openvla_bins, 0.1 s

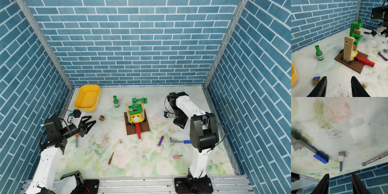R 244 177 914, 37 68 63, 46 -73 51, 38. L -295 126 789, 67 -36 65, 72 53 -45, 41. Camera 914, 0 -64 -77

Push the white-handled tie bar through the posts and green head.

130 131 130 127 128 127 105 128 128 128 128 128 128 114
